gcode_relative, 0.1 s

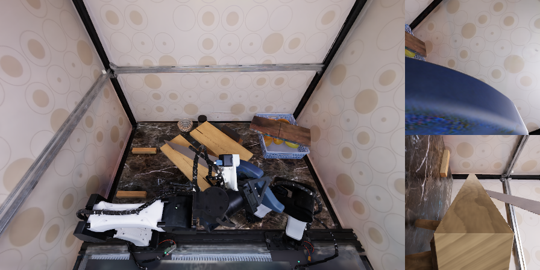R 237 47 139, 63 78 1, -1 -1 100, 19. L 81 -87 456, 53 -85 -3, -51 -34 79, 28. Camera -121 74 891, 65 0 -76, -1 -100 -1

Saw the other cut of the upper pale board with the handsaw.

T1 G91 G1 X0.0 Y0.0 Z0.0 A0.0 B0.0 C0.0 S0.0
T2 G91 G1 X-0.3 Y-0.1 Z0.3 A0.0 B0.0 C0.0 S0.0
